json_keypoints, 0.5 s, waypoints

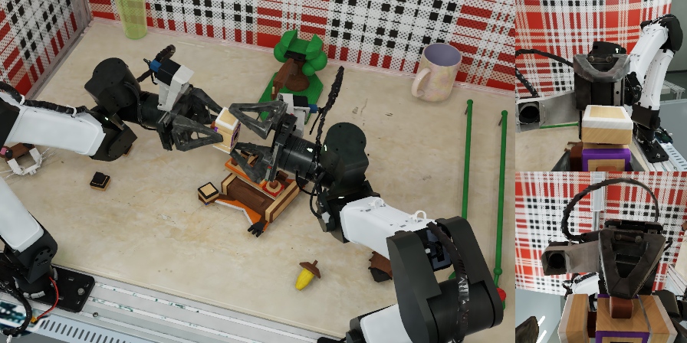R 207 -11 290, 12 98 15, 6 14 -99, 94. L 215 11 280, -14 -98 11, -99 14 -2, 42. Camera -397 -216 952, 62 17 -77, 27 -96 0
{"right": {"points": [192.1, -129.2, 272.0, 203.4, -19.7, 346.2, 210.1, -3.3, 233.8]}, "left": {"points": [231.9, 129.5, 266.9, 184.2, 15.8, 279.1, 245.4, 7.1, 280.5]}}

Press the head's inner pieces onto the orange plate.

{"right": {"points": [193.5, -124.8, 269.2, 206.5, -15.1, 343.2, 211.7, 1.0, 230.1]}, "left": {"points": [231.9, 129.5, 266.9, 204.9, 12.9, 279.6, 224.7, 10.0, 280.1]}}
